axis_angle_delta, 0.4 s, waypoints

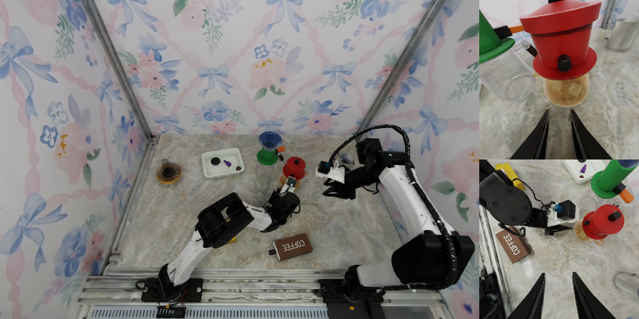R 287 -234 209, 19 48 -86, 95 -30 4, 40. L 377 -121 48, 88 -30 -38, -36 -92 -13, 29. Camera -120 83 879, 63 0 -78, 0 -100 1

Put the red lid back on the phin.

right position: 0.0 0.0 0.0; rotation: -0.55 -0.16 0.82 0.6; gripper: 4.0
left position: 0.1 -0.4 4.2; rotation: -0.84 -0.53 0.06 3.6; gripper: 3.0
